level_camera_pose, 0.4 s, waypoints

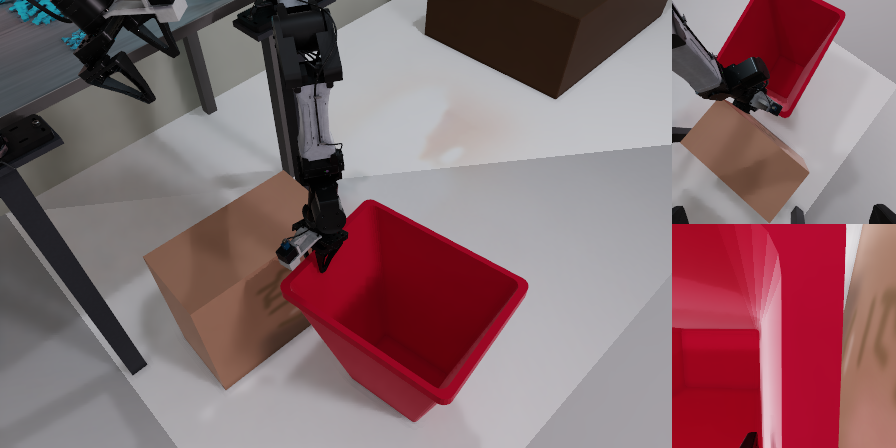R -85 972 706, -12 94 -31, -77 11 63, 31. L -257 435 640, 53 84 -5, -16 5 -99, 95. Camera 604, -4 77 64, 100 5 0
R479743427488594469423511563031 L436609410553584495484505401095

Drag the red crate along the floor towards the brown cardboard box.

R478743431485595471431511572001 L436609410554584495484505401095
